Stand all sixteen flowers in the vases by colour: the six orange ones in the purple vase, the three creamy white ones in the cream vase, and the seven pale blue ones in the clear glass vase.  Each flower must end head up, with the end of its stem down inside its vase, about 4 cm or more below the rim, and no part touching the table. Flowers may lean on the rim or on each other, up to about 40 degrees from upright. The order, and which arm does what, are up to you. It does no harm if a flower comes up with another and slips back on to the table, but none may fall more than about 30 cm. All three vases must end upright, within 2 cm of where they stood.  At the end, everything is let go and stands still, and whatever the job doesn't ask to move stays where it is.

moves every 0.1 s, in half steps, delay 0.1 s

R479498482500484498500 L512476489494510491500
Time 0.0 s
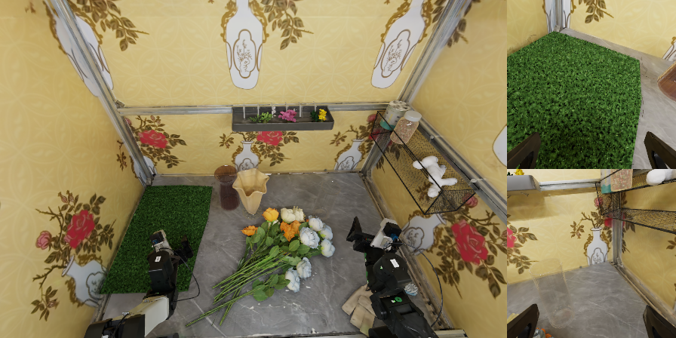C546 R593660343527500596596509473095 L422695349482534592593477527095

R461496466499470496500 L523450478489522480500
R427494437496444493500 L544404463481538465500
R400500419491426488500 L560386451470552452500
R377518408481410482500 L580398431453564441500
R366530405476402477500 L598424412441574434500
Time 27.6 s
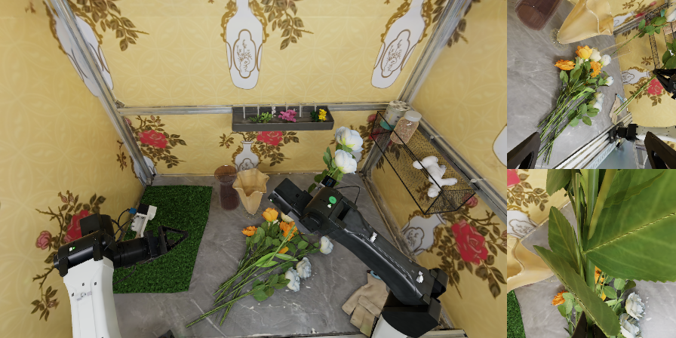C546 R539639346524572565582521446004 L448644325573546551559420488095

R623336557554468444497
R622336561570458448497
R612326572584448455497
R594320584595438460497
R572304596604428463497
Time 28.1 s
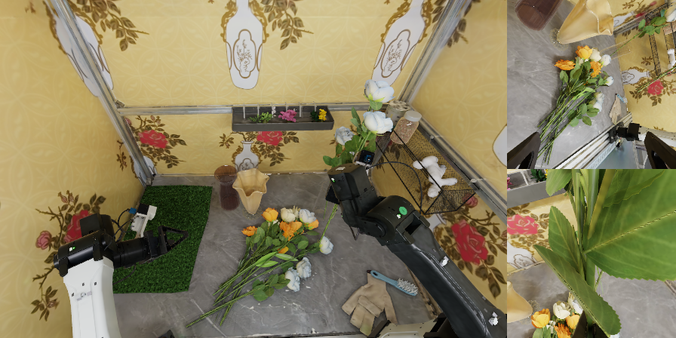C546 R566619355526543587594508468004 L448644325573546551559420488095

R541324618592430465497
R510344627578432467497
R468380623556444474497
R449416613536454479497
R456430581527468485497
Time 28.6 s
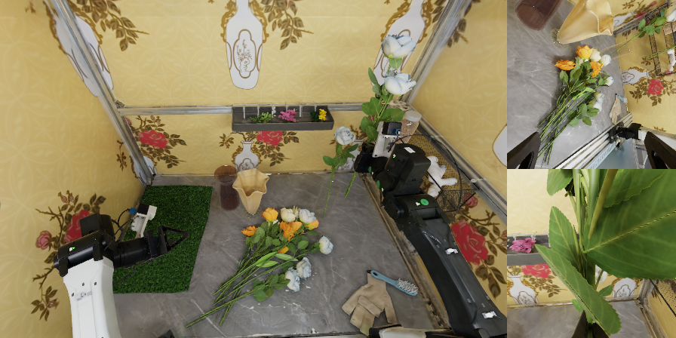C546 R579606380503510599600501497004 L448644325573546551559420488095

R470432555524480490497
R487430522523488494497
R497430503524492496497
R501434494522494497497
R502436493520496497497
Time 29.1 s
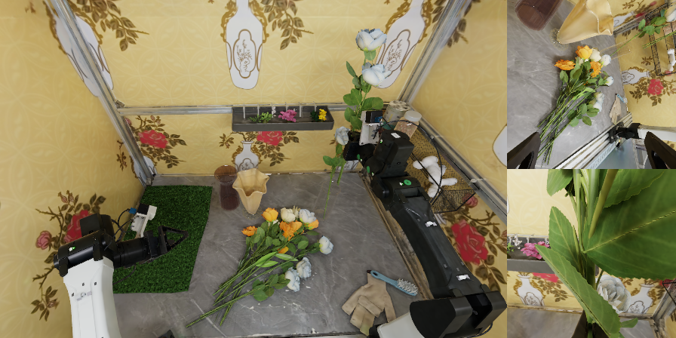C546 R574605391493509599600497507004 L448644325573546551559420488095

R502438493520498499497
R504442493520498499497
R505448495518498498497
R503448495518498498497
R503448495518498498497
R503448495518498498497
R503448495518498498497
R503448495518498498497
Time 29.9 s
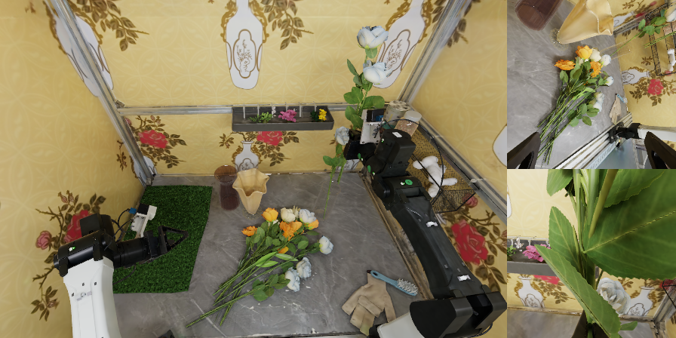C546 R574604390493507599600497508004 L448644325573546551559420488095

R503452495516498498497
R503466495512498499497
R501482498506498501497
R500494498
hold
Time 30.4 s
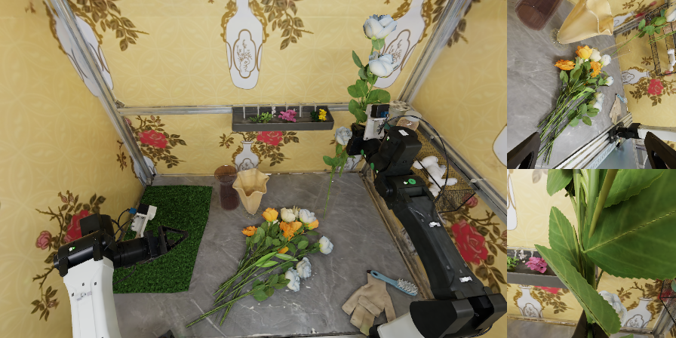C546 R574598390492500600600495508004 L448644325573546551559420488095

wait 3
R500524502
R501550504504500501497
R499590506
R499604504507500502497
R496584501509500502497
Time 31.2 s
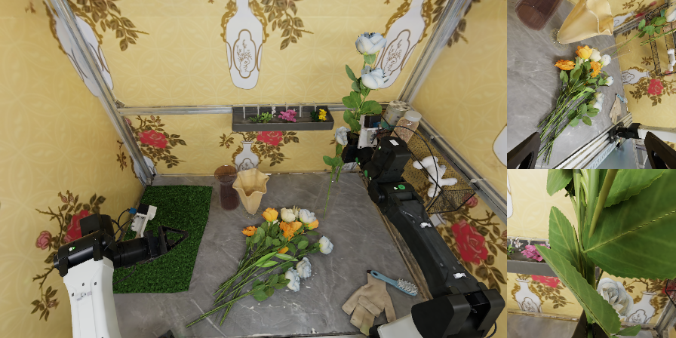C546 R574611392491503600600495509004 L448644325573546551559420488095

R491560498512500499497
R490542494512500497497
R489548497509500496497
R489570497505500495497
R487590497502500493497
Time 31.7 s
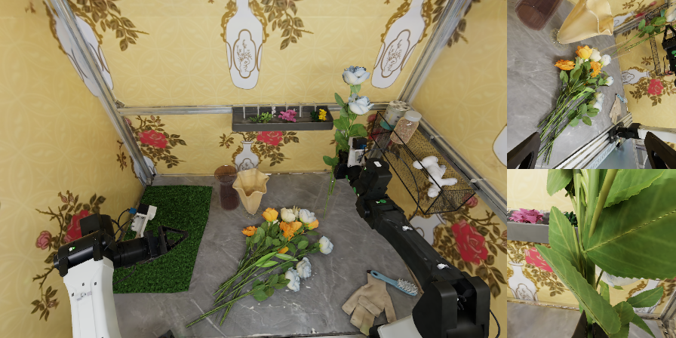C546 R573629394491504600599494509004 L448644325573546551559420488095

R489606498498500492497
R490618502496502491497
R493614504496502491497
R493608504498502490497
R494584501498502492497
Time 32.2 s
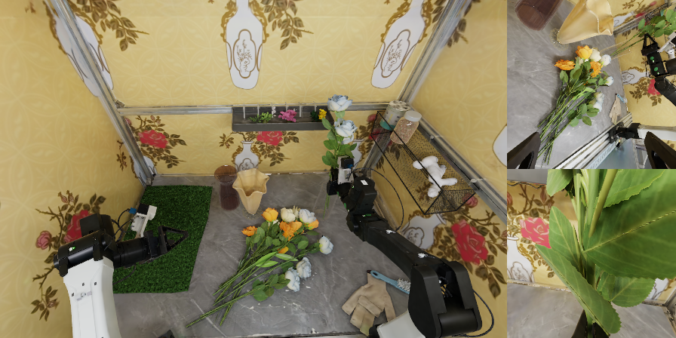C546 R572652393490509599599489511004 L448644325573546551559420488095

R496566501501502494497
R496536499503502497521
R497518497503502497521
R497510495502502500515
R497516495
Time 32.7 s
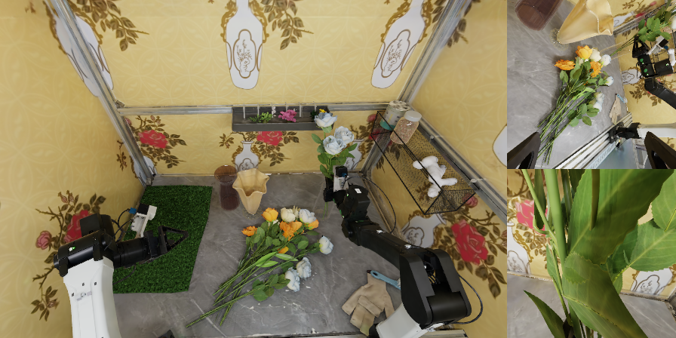C546 R572660394490508599599487511023 L448644325573546551559420488095

R497522495
R497526495493502498500
R500522465491502498500
R505516435491502498500
R505504394493502498500
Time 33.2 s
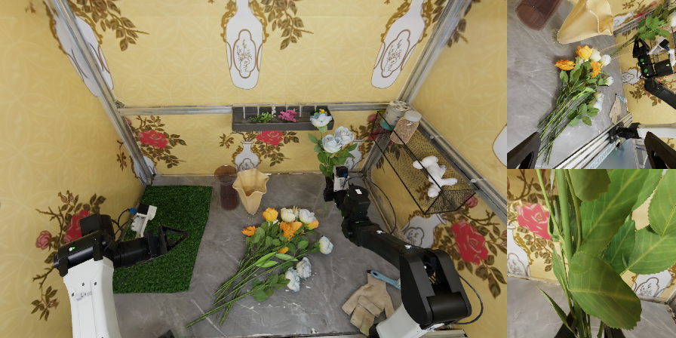C546 R572660393490507599599487511023 L448644325573546551559420488095

R506482371
R487486371487512505500
R471506381472524511500
R445542398442544522500
R438576406417564532500
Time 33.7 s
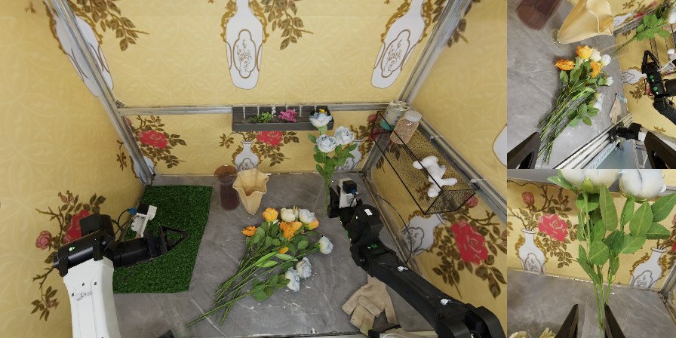C546 R566651370491507599599491509023 L448644325573546551559420488095

R438592414403580534500
R449600409399592533500
R459622397392598528500
R455628381387602527500
R436628363383604528500
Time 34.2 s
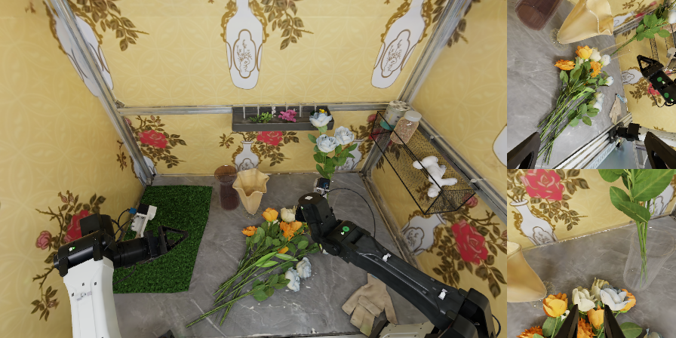C546 R542656361510552585597515479023 L448644325573546551559420488095

R420628347380608531500
R413642334379606535500
R414652323378604540500
R440644327385594534500
R462616344397584525500
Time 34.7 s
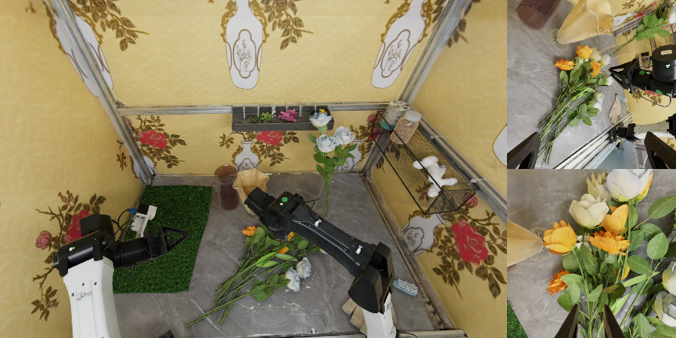C546 R516677348514593533570514430023 L448644325573546551559420488095

R480588381420564509500
R487582411435546495500
R509588428453528485500
R527592440469518483500
R535584448480510484500
